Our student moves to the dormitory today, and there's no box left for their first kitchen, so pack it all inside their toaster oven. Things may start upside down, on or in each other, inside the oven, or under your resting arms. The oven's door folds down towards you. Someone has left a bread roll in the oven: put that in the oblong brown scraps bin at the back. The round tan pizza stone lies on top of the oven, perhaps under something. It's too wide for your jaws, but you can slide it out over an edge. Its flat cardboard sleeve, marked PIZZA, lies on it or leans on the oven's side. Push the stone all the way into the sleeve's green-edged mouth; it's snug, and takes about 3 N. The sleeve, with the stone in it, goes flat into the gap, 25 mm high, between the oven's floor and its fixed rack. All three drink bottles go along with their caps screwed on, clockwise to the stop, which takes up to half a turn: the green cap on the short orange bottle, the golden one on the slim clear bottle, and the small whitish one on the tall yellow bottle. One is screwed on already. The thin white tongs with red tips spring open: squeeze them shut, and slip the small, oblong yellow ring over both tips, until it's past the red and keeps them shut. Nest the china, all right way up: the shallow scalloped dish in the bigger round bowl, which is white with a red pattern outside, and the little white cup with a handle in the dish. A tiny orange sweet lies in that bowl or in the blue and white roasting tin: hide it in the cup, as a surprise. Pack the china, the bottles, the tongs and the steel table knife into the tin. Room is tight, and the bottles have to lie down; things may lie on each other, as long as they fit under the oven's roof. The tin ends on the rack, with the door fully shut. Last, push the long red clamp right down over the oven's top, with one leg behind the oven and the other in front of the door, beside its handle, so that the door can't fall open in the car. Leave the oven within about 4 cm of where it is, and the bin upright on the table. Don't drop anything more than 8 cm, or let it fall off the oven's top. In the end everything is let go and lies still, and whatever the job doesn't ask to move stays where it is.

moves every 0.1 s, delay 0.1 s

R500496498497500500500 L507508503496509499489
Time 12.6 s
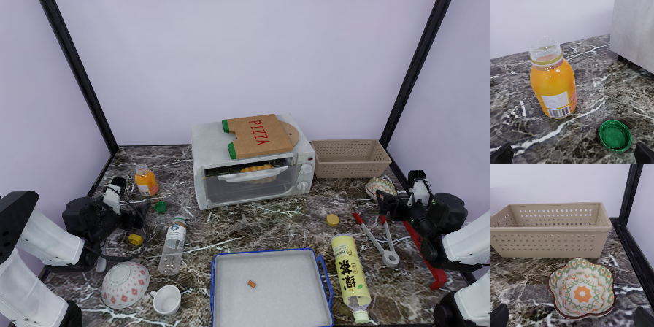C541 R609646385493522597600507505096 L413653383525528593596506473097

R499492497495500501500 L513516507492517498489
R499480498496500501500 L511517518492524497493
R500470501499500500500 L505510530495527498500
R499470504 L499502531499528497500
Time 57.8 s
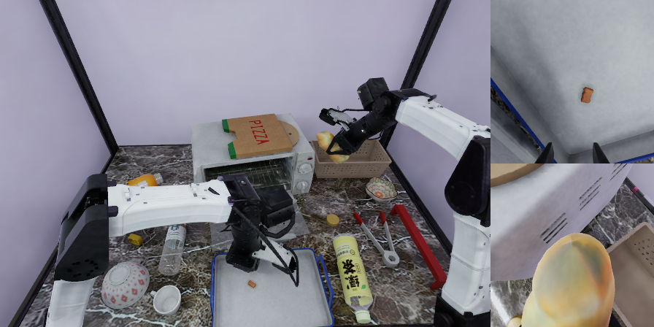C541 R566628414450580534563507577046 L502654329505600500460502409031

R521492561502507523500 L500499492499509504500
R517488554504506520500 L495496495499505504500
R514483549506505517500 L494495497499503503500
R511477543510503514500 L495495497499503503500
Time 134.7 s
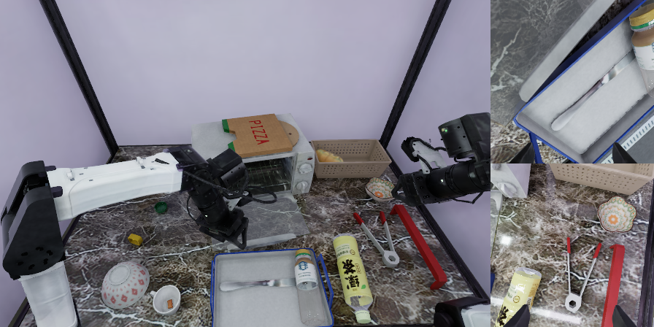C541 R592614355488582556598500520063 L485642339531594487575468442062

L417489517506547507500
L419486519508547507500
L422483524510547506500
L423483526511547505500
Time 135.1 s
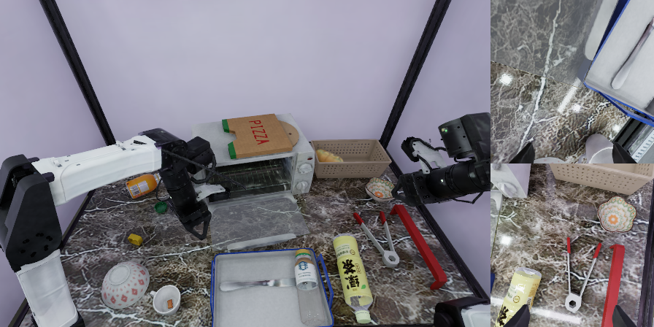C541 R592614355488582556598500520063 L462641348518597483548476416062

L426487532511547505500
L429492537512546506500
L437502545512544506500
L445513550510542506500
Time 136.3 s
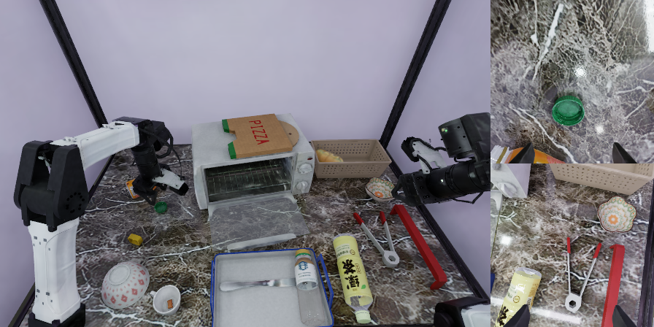C541 R592614355488582556598500520063 L429654389500600499470499405062

L494501503
L495500500
L494500499
L495500498
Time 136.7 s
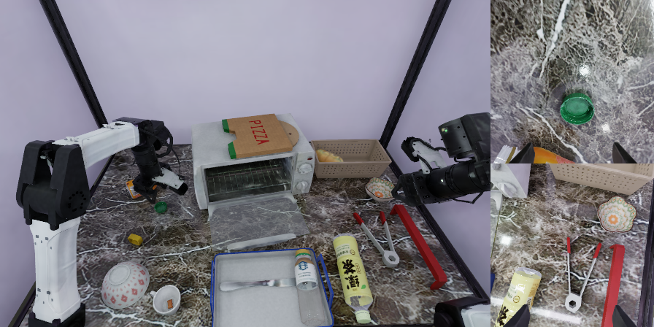C541 R592614355488582556598500520063 L429654390500600500467500405062

L495500498
L496500498
L497500498
L499500497
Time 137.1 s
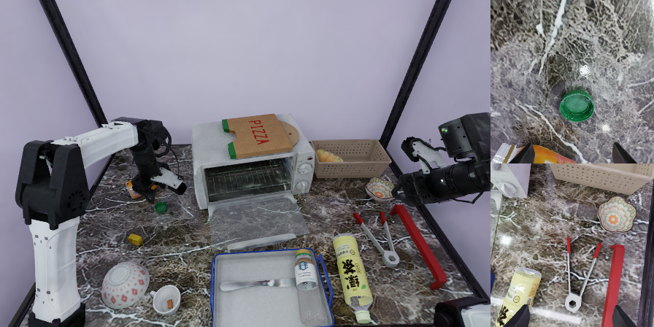C541 R592614355488582556598500520063 L427654390500600500468500405062

L499500497
L500500497
L500500497
L500500497
L500500497
L500500497
L500500498
hold
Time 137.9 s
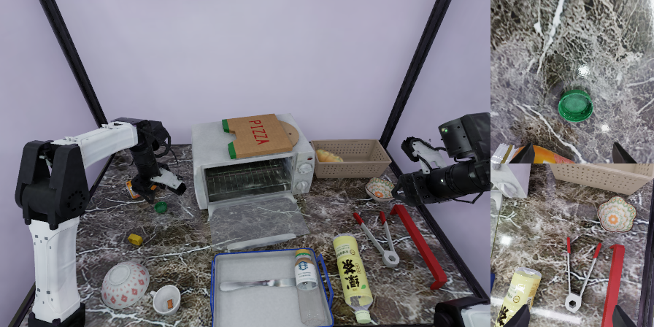C541 R592614355488582556598500520063 L427655390500600499468499405062

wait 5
L501508503
L502517506502500499500
L501525505
L501529505501500500500
L502525507
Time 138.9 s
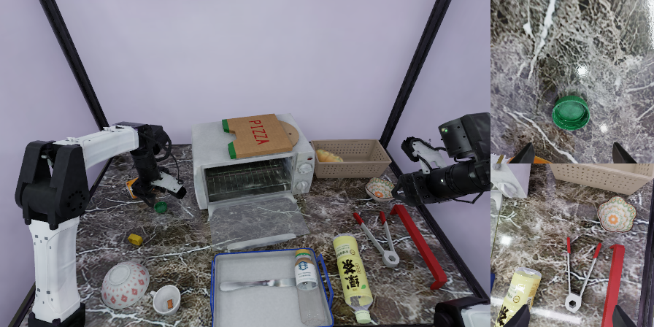C541 R592614355488582556598500520063 L427660388499600497468497405062

L502517510
L502519508
L501520506
L501522504499500500500
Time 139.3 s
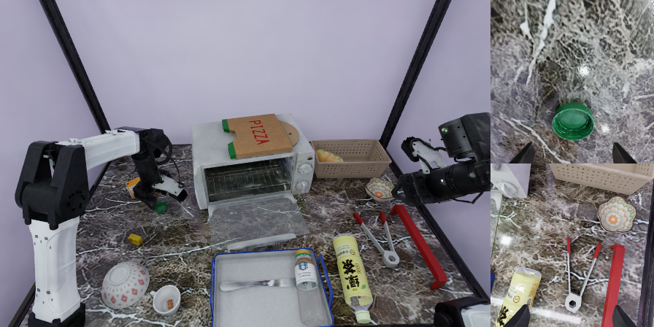C541 R592614355488582556598500520063 L427662390500600500468500405062

L501522504
L501522503
L500523502498501501500
L500522501
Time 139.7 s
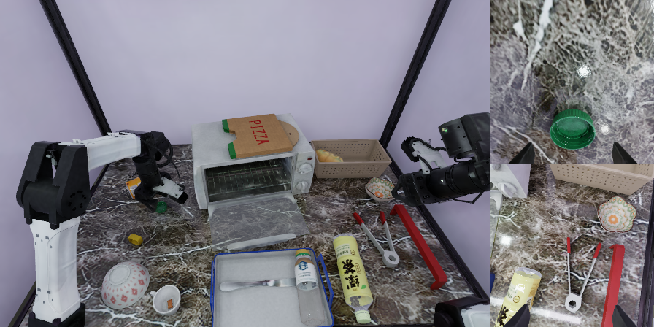C541 R592614355488582556598500520063 L427664389500600500468500405062

L500519502
L500517502
L500514503
L501514503
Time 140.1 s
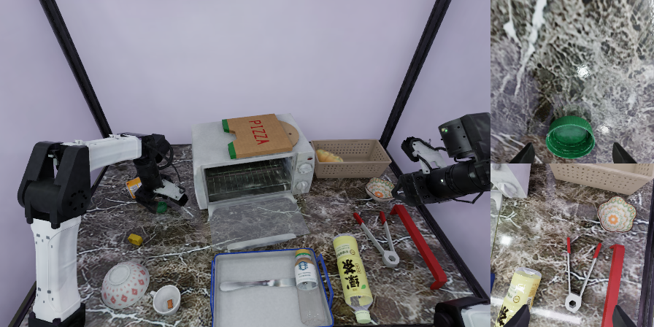C541 R592614355488582556598500520063 L427666389500600499468499405062

L500514503
L500514503
L500512502
L500507502
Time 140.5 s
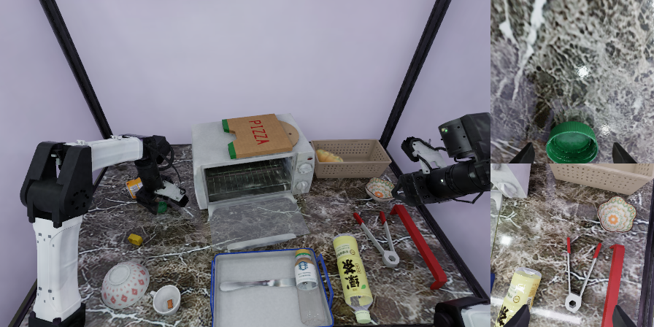C541 R592614355488582556598500520063 L427669389500600498468498405062

L500501502
hold
hold
hold
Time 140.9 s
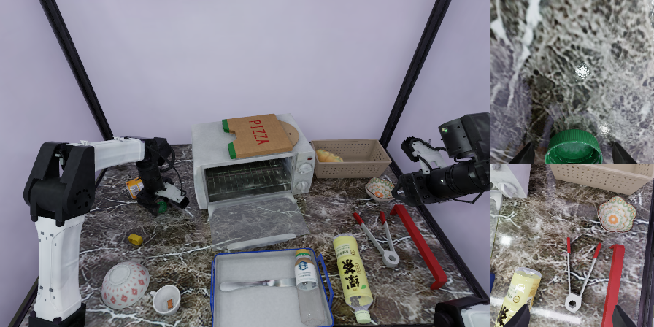C541 R592614355488582556598500520063 L427669390499600498467498406062

L500499500500499500460
L500499500500499500460
L500499500500499500460
L500499500500500500463
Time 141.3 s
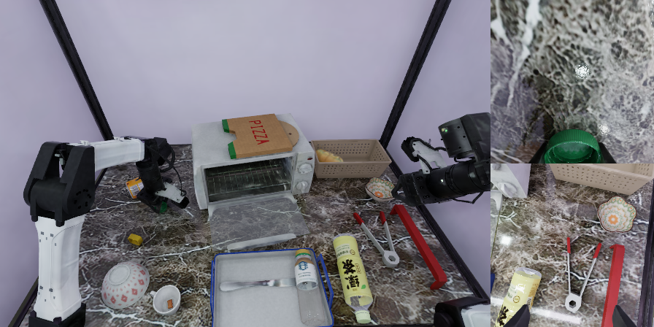C541 R592614355488582556598500520063 L427669390499600498467498406038

L501499500500500500463
L501499500500500500463
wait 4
R488496506505496505500 L499488495497500500490
R475493511510493511500 L498478490495500501490
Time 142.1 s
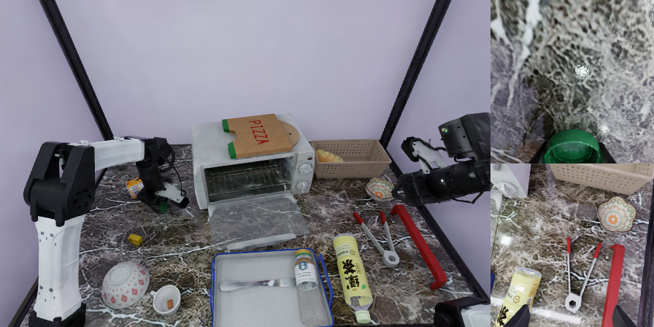C541 R592614355488582556598500520063 L427669389499600498467497406038

R458494513514489518500 L501463494498500499490
R444498511516485523500 L505453500501500497490
R432501508514482528500 L511451501504500491490
R427498508513481532500 L517451501507500486490
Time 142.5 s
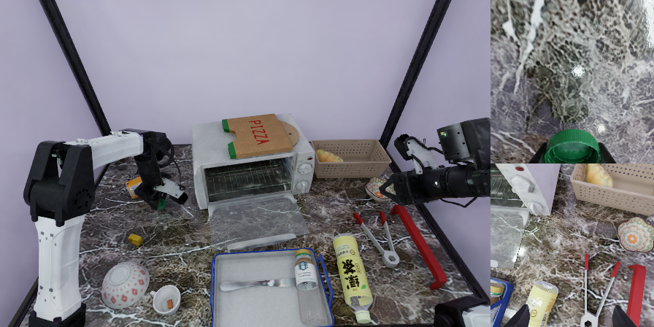C541 R580614357469571563594512533063 L427662390499600496467496406038

R427492509511481535500 L525457491508501479490
R429488508510480536500 L531463485508501475490
R433484507508481535500 L536470478507502469490
R435483505506480533500 L541474477508503465490
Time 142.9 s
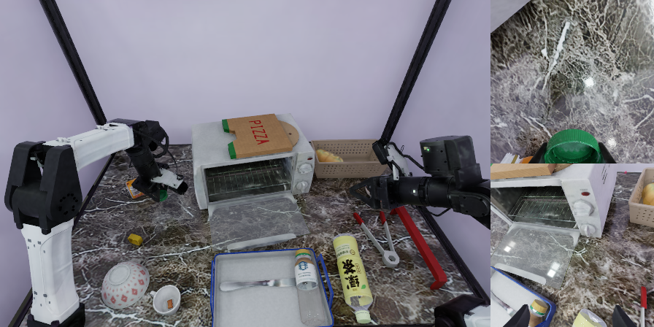C541 R562613358440552560580535549063 L433652385516599501467506406038

R438485504504480531500 L546473476509504460490
R440490502501480528500 L549470474511504457490
R444492500500481526500 L552465473512504453490
R446491498500481525500 L554461472512504451490
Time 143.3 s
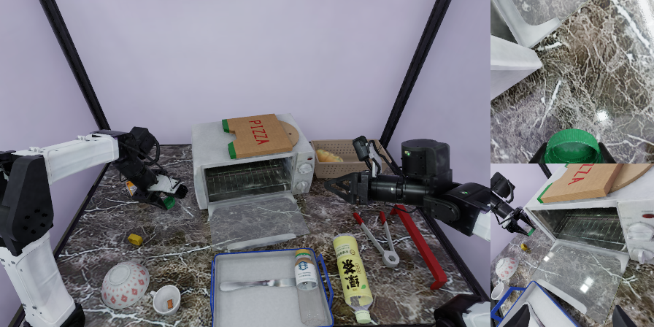C541 R545613361420536548560553560063 L444648374547588504469521407038

R449489497500481524500 L557457474509504451490
R451490496500482523500 L559454475506504451490
R454492495500482522500 L560450479502504454490
R457492493500483521500 L560447479498504456490
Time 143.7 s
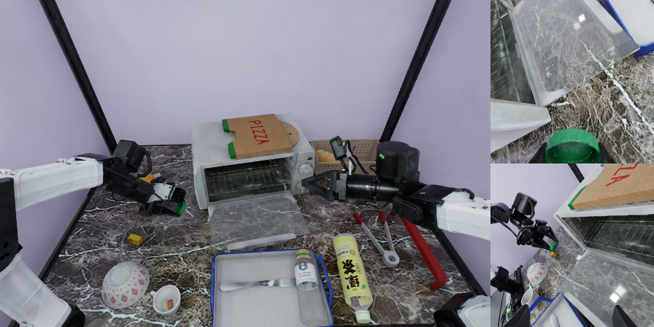C541 R531612363409520535539564565063 L457642365577564509482535408038

R460491492500484521500 L559442485494505460490
R463490491500485520500 L555440489490505462490
R465489491500486520500 L553436495486505466490
R467487491500487520500 L552436496482505469490
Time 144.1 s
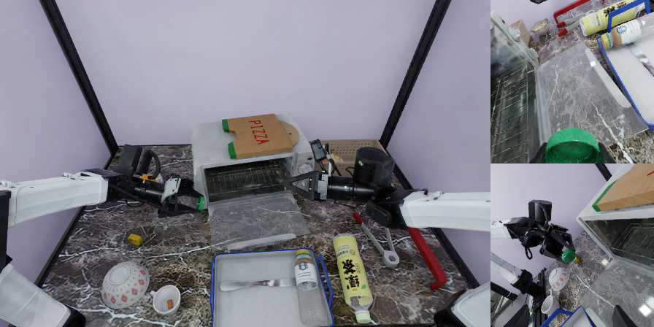C541 R520614363403507523521572566063 L473630363593537505492532405038

R464488493498488518500 L548441498479506473490
R460487495496489517500 L544445500478506476490
R461481495499491514500 L536450501479505480490
R465479494501493511500 L530453500481505483490
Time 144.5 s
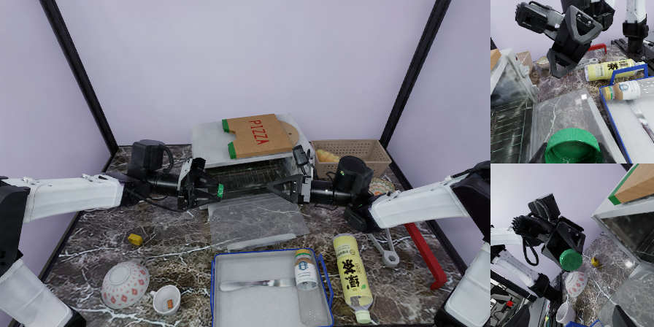C541 R509616363401495514505578562063 L486621363598518498496509401038

R479480494502496507500 L519463498488505488490
R489484495503498505500 L511471497495504491490
R496491497501499503500 L506478496500504494490
R498495498 L504482496502503495490
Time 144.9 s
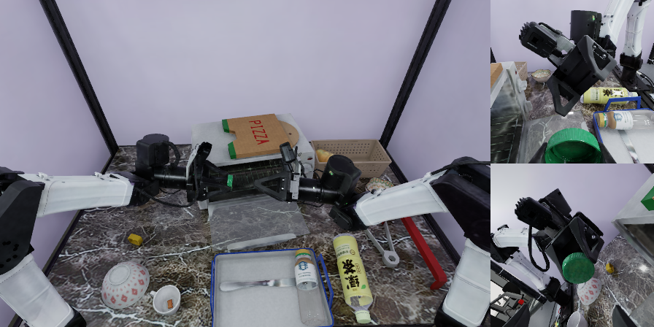C541 R504612362401491510499577564063 L490616364599511496496497400038

R498495498 L504483496504504495490
R498495498 L504484496504504495490
R498496498 L504485496505503496490
R498497498 L503490497504502497490
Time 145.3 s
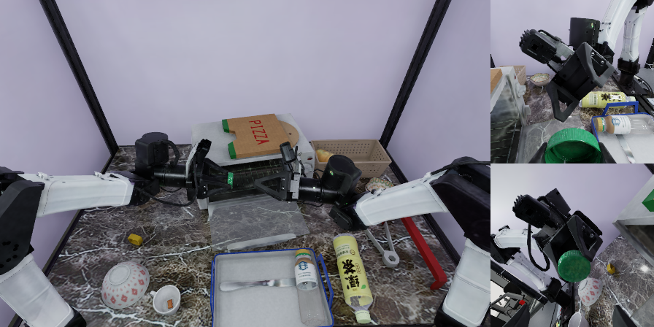C541 R504612362401490510498577563063 L491613363600508494494498400038

R498498499 L501496498
hold
hold
R500502501
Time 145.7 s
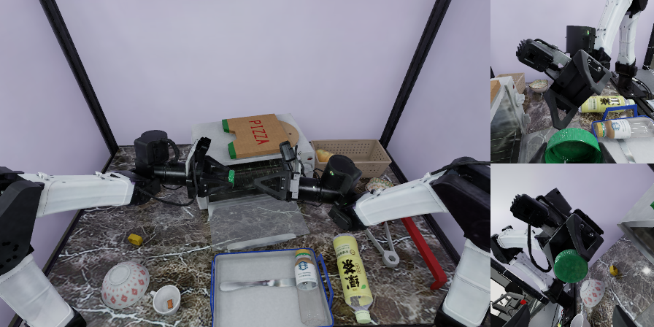C541 R503611361401489509497577564063 L492611363600506492492501400038

R500502500 L499502501
L499502501
L499502501
L499502501
L499502501
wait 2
R492501501
R483501503
R476499504
R476499504500500500500
R481500504
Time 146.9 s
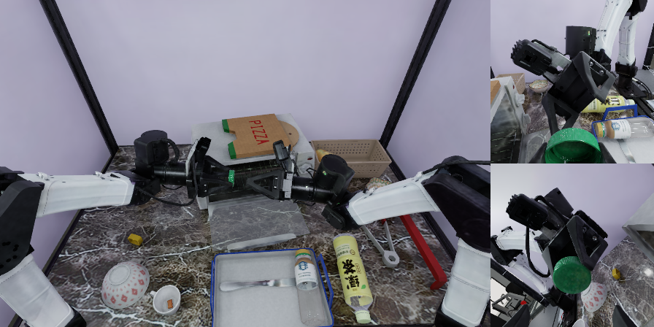C541 R497609361401487508495576565063 L492611363600506492492500400038

R489502505
R491503505499501499500
R491503504
R490502503500500499500
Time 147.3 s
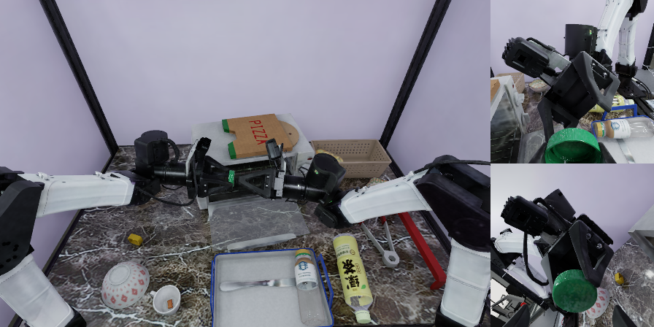C541 R494609362401486508495576565063 L492611362600506492492500400038

R490501502
R491501502
R491501503500500499500
R492502503
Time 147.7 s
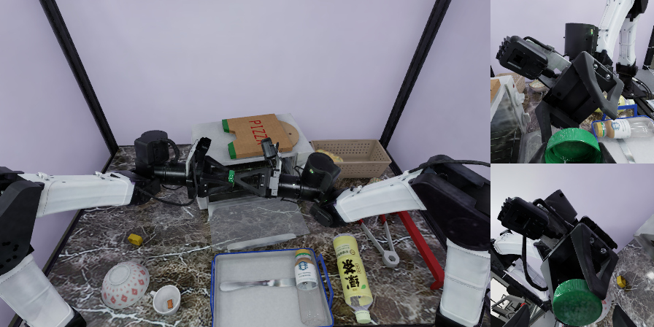C541 R491608362401485508494575565063 L492611363600506493492500400038

R494503503
R497504502
R498504502
R499504502
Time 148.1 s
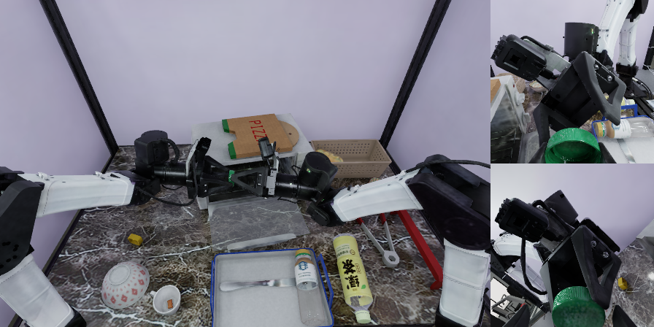C541 R490608362401485507494575565063 L492611363600506493493500400038

R499504502
R499504502
R499503501
R500502501
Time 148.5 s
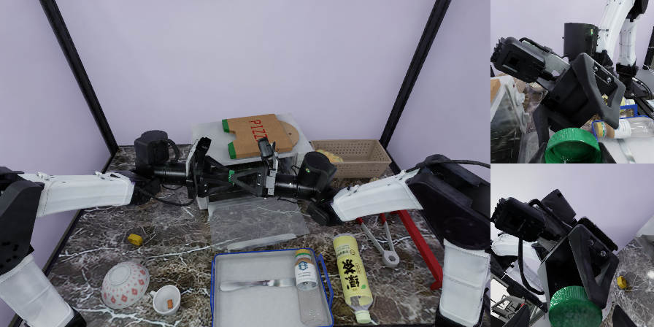C541 R490609362401487508495576565063 L492611363600506493493500400038

hold
hold
hold
hold
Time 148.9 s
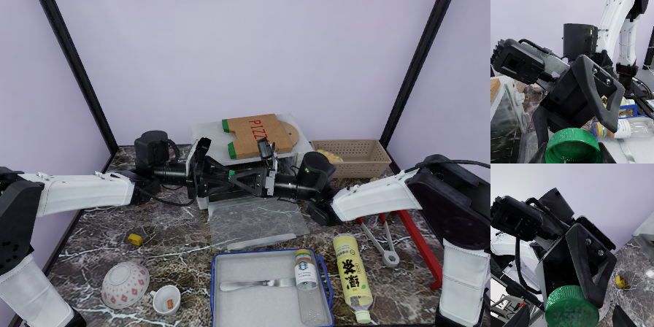C541 R490609362401487508495576565063 L492612363600506493493500400038

hold
R500499500500499501460
R500499500500499501460
R500499500500499501460
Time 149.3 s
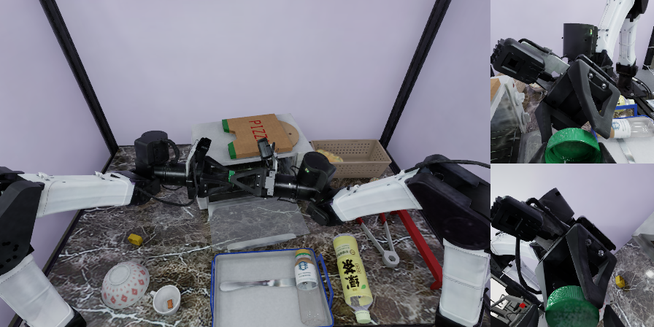C541 R490609362401487508495576565039 L492612362600506492492500400038

R500498499500499501462
R500498499500499501462
R500498500500500501462
hold
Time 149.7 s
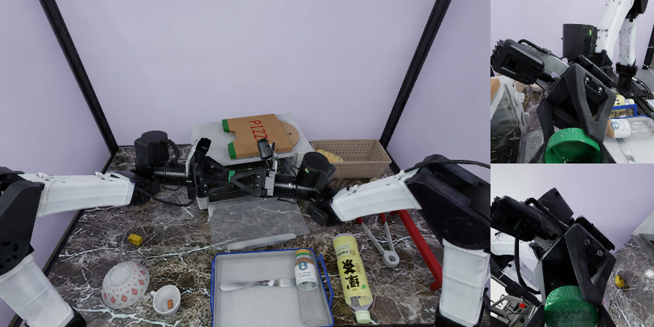C541 R490609362401487508495576565039 L492612362600506492492500400038

R500498500
R500498500
R501498500
R501498500
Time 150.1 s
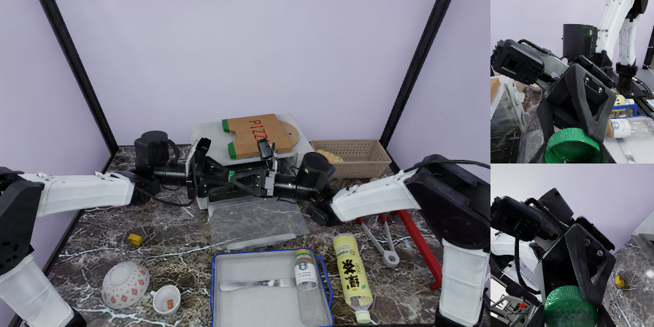C541 R490609362401487508495576565039 L492612363600506493493500400038

R500498500
R500498500
R500498499
R500498499
R500498499
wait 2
R501498499
L500499500500500500524
L500499500500500500524
L500499500500500500523
hold
R500502500
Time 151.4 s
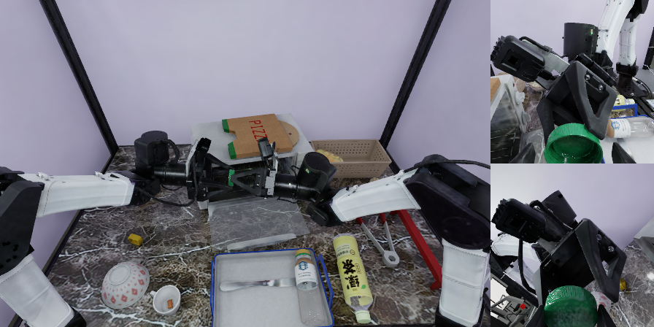C541 R490608362401485508494575566039 L492612363600506493493500400061

R500502500
R500503500
R500502500
R500502500
R500502500 L489500497498502500500
R500502500 L478500494496505501500
R500502500 L462501494494504501500
R500502500 L449504496493503502500
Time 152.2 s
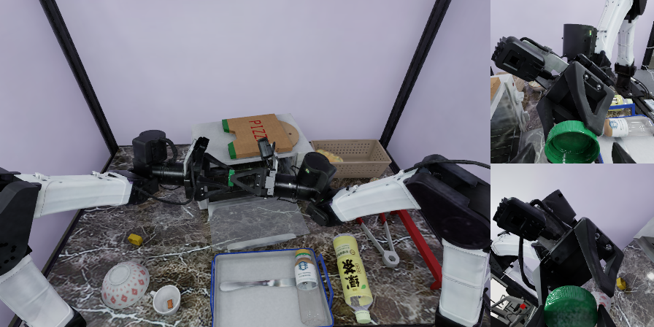C541 R490609362401486508494576565039 L488610363599507492492498400061

L445508499494500503500
L447510501494499504500
L455515504495495507500
L461517506496493509500
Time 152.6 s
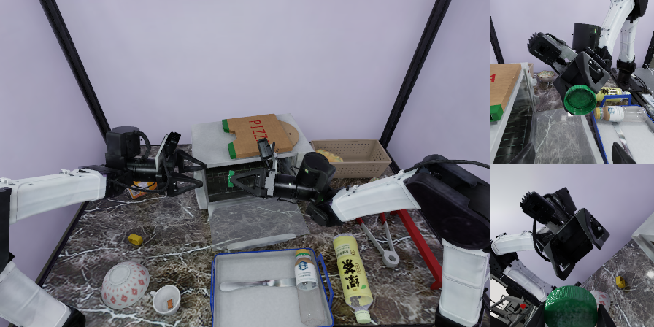C541 R490609362401487508495576565039 L470612366599510499499494400061

L461517513497487514500
L458517521499483518500
L450522530499478525500
L445527534498475530500
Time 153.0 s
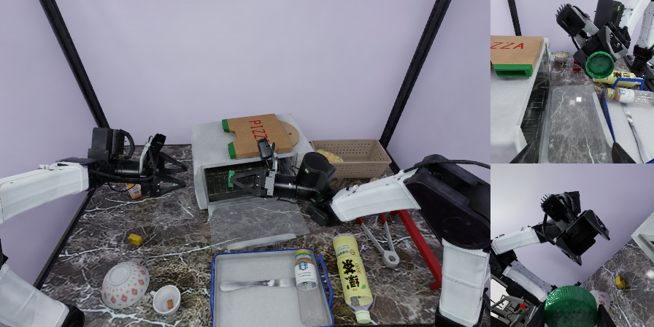C541 R490609362401487508495576565039 L458616372596524514517493402061

L442533536495476534525
L440538535492476537525
L439543535488480538516
L437549535484482538500
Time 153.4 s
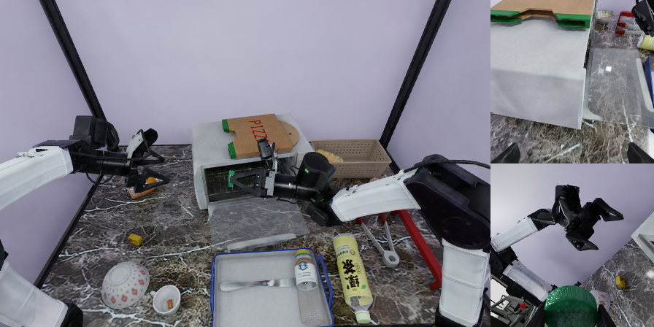C541 R490609362401487508495576565039 L441621383577553535541500409085

L436552535481486538500
L435552533480489537500
L439551529479494533500
L442552526479497530500
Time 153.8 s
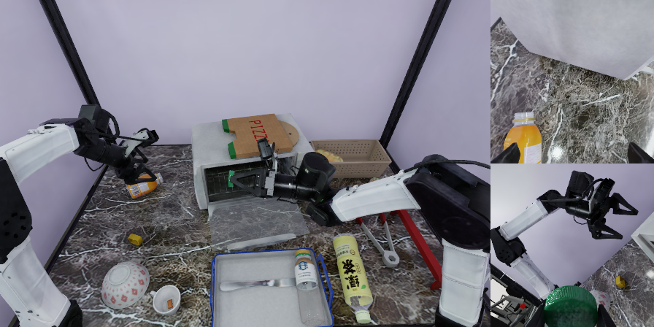C541 R490609362401487508495576565039 L424633396549581533553503415085

L449550521480500525500
L455548518481501522500
L465539514485502516500
L472530513489502512500
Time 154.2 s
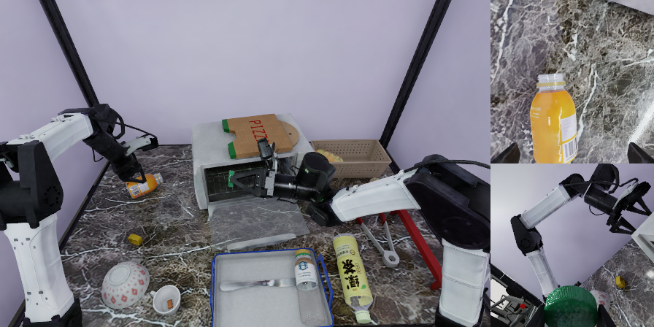C541 R490609362401487508495576565039 L411646405530593520553501415085

L481519505492502508500
L488512500494502504500
L493508496495501502500
L496507497496501501500
